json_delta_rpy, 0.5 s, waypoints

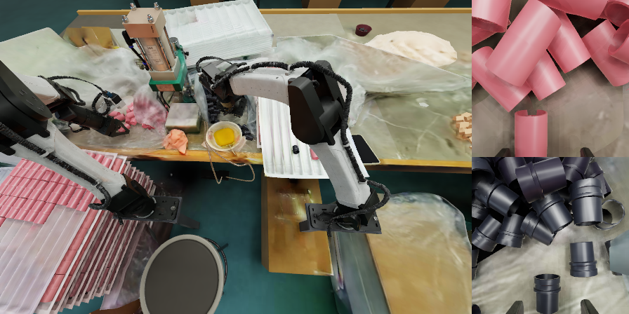R 401 45 36, 49 -9 -87, -30 -95 -7, 40. L 294 493 28, 34 -22 -91, -43 -90 5, 49. Camera -86 1 555, 46 5 -89, 5 -100 -3

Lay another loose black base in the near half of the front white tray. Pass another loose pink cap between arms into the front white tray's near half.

{"right": {"position": {"x": 6.3, "y": 3.2, "z": -16.9}, "rotation": {"roll": 0.9, "pitch": -0.2, "yaw": 0.1}, "grip": 0.43}, "left": {"position": {"x": 13.3, "y": 2.2, "z": -14.3}, "rotation": {"roll": 1.7, "pitch": -1.7, "yaw": 0.0}, "grip": 0.51}}
